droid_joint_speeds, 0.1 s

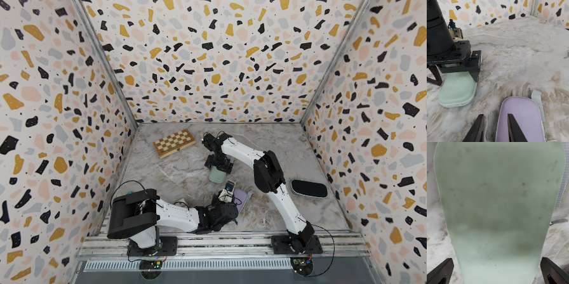R joints 42 141 124 -73 0 64, 351 17 39, -1 0 -100, -36 -93 0, 94. L joints -79 90 34 21 -48 -26, 194 -25 120, 84 -39 -36, -42 -91 0, 24. Camera -145 62 870, 64 -2 -77, -1 -100 1

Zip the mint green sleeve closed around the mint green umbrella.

[0.00, 0.02, 0.00, 0.02, 0.00, 0.00, 0.00, 0.00, 0.00, 0.00, 0.00, 0.00, 0.00, 0.74]
